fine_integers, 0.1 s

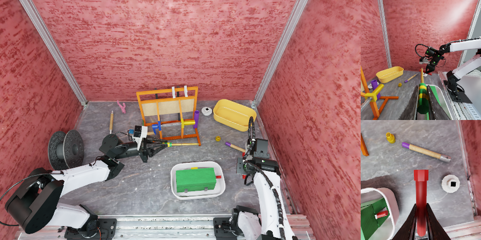R 214 -353 124, 42 -11 -90, -19 -98 3, 17. L 239 -3 285, 10 -99 14, -99 -9 7, 16. Camera -131 -60 883, 63 -1 -77, -1 -100 0
21442,-35332,12399,29850,-2813,6700,1714,23946,-297,28518,12013,-10095,12970,1575

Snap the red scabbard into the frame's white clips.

24645,-31708,16099,28665,4828,9033,292,24492,-556,27148,12577,-9692,12576,0
